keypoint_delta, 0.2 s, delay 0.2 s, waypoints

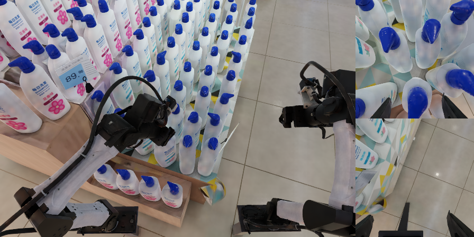R 384 592 374, 1 89 46, 100 -2 2, 92. L -53 631 365, 41 78 47, 76 0 -65, 62. Camera 895, -1 84 54, 100 2 0

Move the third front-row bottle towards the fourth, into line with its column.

R500500500 L500520498496500504502500497
